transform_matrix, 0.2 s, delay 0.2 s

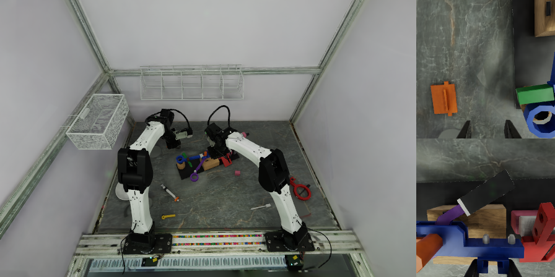R 408 -1 86, 23 12 -97, 38 -92 -2, 26. L 456 210 126, 24 -24 -94, -93 -32 -16, 33. Camera -114 58 871, 64 -2 -77, -2 -100 1
right matrix: 0.895 0.382 0.230 0.408 0.364 -0.924 0.115 -0.001 0.256 -0.019 -0.966 0.086; gripper: 0.026
left matrix: 0.264 -0.934 0.239 0.456 -0.916 -0.320 -0.242 0.210 0.303 -0.155 -0.940 0.126; gripper: 0.033

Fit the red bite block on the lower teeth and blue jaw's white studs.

right matrix: 0.892 0.390 0.229 0.407 0.372 -0.921 0.116 -0.003 0.256 -0.018 -0.967 0.074; gripper: 0.014
left matrix: 0.264 -0.934 0.238 0.456 -0.916 -0.321 -0.242 0.210 0.302 -0.154 -0.941 0.126; gripper: 0.032
